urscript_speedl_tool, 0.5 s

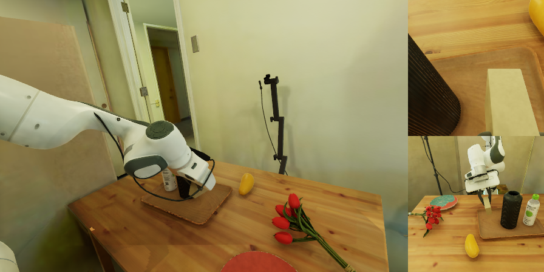R -76 381 632, 15 83 53, 79 22 -58, 29. Camera 502, -4 28 96, 99 13 0

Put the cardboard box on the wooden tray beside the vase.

speedl(in_tool([0.053, 0.035, 0.138, 0.00, 0.31, -0.59]), a=5)
rq_move(195)
